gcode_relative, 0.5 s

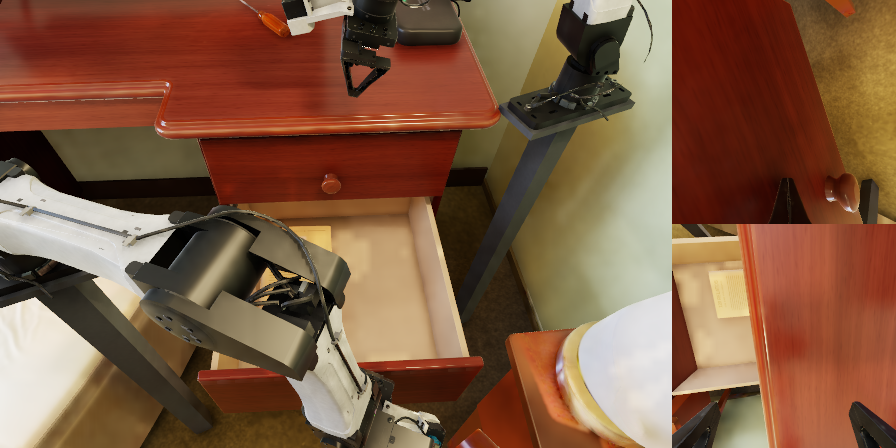R 118 -65 498, 17 15 -97, 90 -42 9, 94. L -223 41 130, 37 -45 -81, -58 57 -58, 0. Camera -391 180 842, 57 -24 -79, -39 -92 0

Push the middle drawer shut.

T1 G91 G1 X0.0 Y0.0 Z0.0 A0.0 B0.0 C0.0 S94.1
T2 G91 G1 X60.1 Y-22.6 Z0.6 A-0.5 B-2.2 C1.2 S0.0
